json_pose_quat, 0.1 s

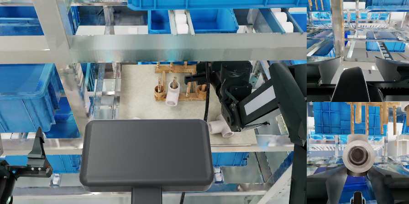R 519 -169 140, 93 15 -32, -16 99 0, 33. L 243 246 257, 100 -7 -7, 7 100 -2, 84. Camera -47 -7 799, 55 -1 -83, -2 -100 0
{"right": {"position": [0.519, -0.169, 0.140], "rotation": [0.580, -0.063, 0.811, 0.046], "gripper": 0.033}, "left": {"position": [0.243, 0.246, 0.257], "rotation": [0.682, 0.020, 0.730, -0.030], "gripper": 0.084}}

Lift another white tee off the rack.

{"right": {"position": [0.514, -0.166, 0.143], "rotation": [0.572, -0.063, 0.817, 0.044], "gripper": 0.022}}
